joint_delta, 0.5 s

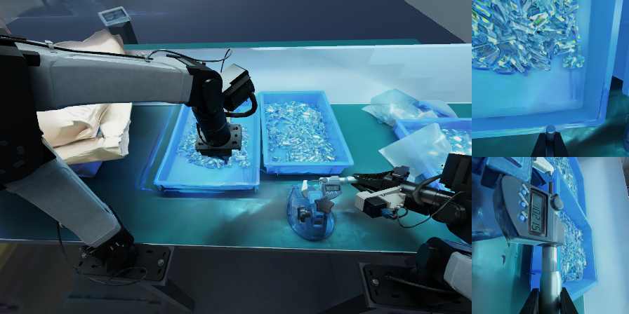R joints -14 45 4 -3 -56 -109, 208 -218 88, 59 71 -39, 49 6 87, 18. L joints -41 91 66 -53 -3 -42, 246 105 108, 18 -10 -98, 2 -99 10, 9. Camera -121 28 542, 64 9 -76, 9 -99 -4

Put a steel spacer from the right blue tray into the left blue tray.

R500500500500500500496 L564617460550524602491
